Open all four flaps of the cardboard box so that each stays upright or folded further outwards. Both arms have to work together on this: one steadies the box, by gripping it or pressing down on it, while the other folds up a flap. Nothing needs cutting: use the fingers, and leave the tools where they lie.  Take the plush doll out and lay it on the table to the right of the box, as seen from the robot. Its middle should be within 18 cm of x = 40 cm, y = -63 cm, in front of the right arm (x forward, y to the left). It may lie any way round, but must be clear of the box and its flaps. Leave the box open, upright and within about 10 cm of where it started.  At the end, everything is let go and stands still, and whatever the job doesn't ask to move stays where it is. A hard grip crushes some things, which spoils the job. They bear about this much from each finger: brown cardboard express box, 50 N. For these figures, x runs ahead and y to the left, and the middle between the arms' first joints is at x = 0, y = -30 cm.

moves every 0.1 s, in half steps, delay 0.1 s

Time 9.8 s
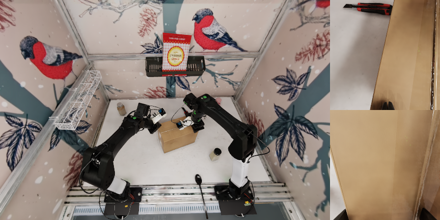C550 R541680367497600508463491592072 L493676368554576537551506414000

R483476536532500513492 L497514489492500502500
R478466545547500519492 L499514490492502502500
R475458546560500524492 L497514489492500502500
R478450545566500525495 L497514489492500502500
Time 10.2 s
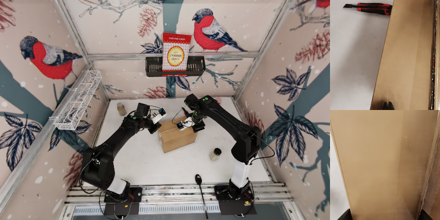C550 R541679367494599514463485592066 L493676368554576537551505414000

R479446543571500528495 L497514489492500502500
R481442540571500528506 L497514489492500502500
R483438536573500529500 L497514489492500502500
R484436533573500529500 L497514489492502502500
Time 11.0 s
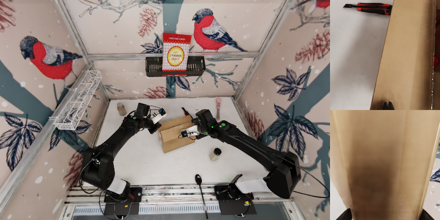C550 R541673365475575562471434569069 L493676368554576537551505414000

R494476511533500514500 L497514489492502502500
R495480509533500514500 L497514489492502502500
R496484507528500511500 L497514489492500502500
R496486507521502507500 L497514489492502502500
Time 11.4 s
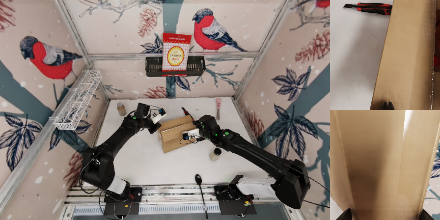C550 R542672364471564571475423559069 L493676368554576537551505414000

R497492505519502508500 L497514489492502502500
R498498504517500507500 L499514490492502502500
R500502500519500508500 L499514490492500502500
R499502502513500505500 L499514490492500502500
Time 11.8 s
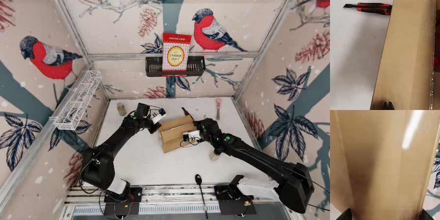C550 R542671364469558576477418553069 L493676368554576537551505414000

R499504502508500502500 L497514489492502502500
R498504504 L497514489492502502500
R498504504 L499514490492502502500
R498506504 L499514490492502502500
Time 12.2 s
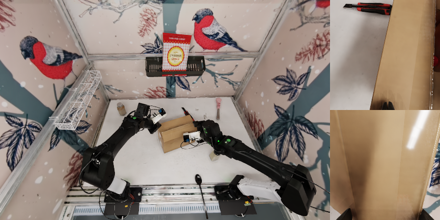C550 R542671364469555578478416550068 L493676368554576537551505414000

R498506504 L499514490492502502500
R498504504 L499514490492502502500
R499504502 L499514490492502502500
R499504502 L499514490492502502500
R498504504 L497514489492502502500
R498506504 L497514489492502502500
R498506504 L499514490492502502500
R499504502 L499514490492500502500
R499504502 L499514490492500502500
R498502504502500501525 L497514489492502502500
R497500505502500501525 L498516487492502502500
R498488504505500503515 L497514489492502502500
R497468501508500507500 L499514490492502502500
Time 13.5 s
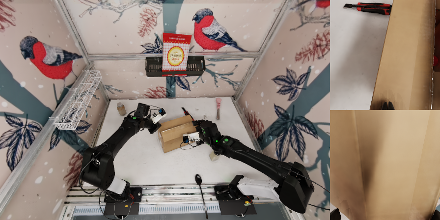C550 R542675364470558576476418552093 L493676368554576537551505414000

R497468496501498507500 L499514490492502502500
R496470495493498505500 L499514490492500502500
R493470496479496505500 L499514490492502502500
R489472496470494504500 L499514490492502502500
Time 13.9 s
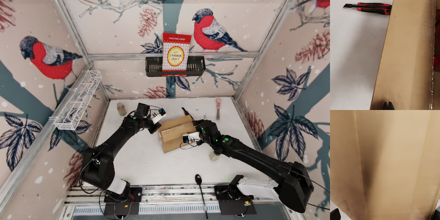C550 R542675364471560574475420555093 L493676368554576537551505414000

R488470498467494507500 L499514490492502502500
R487466499467494507500 L497514489492500502500
R484464500466494509500 L499514490492502502500
R484464500466494509500 L499514490492502502500
